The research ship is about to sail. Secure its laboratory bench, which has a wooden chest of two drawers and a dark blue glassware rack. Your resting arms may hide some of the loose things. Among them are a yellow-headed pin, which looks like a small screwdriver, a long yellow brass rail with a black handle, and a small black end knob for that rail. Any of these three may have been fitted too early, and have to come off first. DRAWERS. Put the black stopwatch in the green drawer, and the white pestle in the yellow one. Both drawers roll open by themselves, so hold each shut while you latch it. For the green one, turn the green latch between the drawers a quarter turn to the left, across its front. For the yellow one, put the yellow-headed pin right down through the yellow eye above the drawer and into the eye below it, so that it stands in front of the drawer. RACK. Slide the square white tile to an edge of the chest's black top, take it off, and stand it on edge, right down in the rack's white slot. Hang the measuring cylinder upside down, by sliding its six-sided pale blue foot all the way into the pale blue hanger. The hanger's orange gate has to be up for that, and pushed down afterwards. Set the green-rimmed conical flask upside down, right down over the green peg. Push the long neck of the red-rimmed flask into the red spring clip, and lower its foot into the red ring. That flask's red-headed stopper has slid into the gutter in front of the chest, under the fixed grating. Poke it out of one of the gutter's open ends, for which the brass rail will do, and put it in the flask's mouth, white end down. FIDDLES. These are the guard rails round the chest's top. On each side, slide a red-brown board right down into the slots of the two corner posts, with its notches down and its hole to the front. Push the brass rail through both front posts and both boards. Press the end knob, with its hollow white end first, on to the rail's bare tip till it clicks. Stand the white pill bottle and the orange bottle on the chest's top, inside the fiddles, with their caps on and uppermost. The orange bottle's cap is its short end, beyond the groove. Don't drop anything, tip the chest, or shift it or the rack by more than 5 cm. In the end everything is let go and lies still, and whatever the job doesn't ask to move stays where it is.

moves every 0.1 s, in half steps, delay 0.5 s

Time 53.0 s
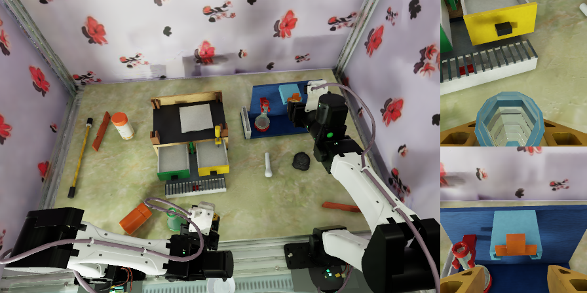C559 R556654382490535593599501511041 L486690309517549585598498481027

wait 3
R484522481477498513500 L496490500500500504490
R469546460457496528500 L489478500500500511490
R443550432430492551500 L499444503504506511490
R419534409414488570500 L513410506509510507490
R403510401407486581508 L534386517524526506490
R394508395402486585508 L547378527537538507490
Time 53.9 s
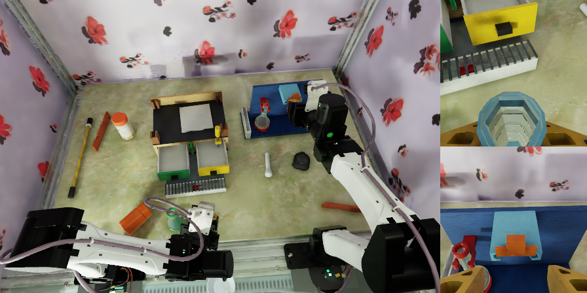C559 R556654382489535593599501511041 L486690309517549585598498481024

R394514393396484586507 L544388536553548514490
R393514392394482585500 L541396540563552514490
R396504395394482585506 L539404539573560516490
R398492398398480585500 L547398533577568515490
